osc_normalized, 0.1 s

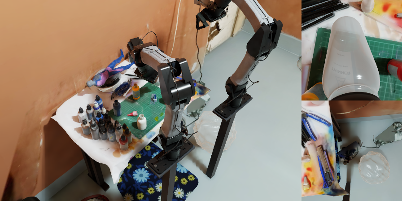R 269 -255 302, 44 0 -90, 0 -100 0, 92. L 285 59 142, 15 -43 -89, -96 -27 -3, 38. Camera -404 688 1018, 50 -45 -74, -67 -74 0

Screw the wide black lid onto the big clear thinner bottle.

[0.000, 0.000, 0.000, 0.000, 0.000, 0.000, -1.00, 0.014, -0.055, 0.016, 0.053, 0.059, 0.123, 0.26]
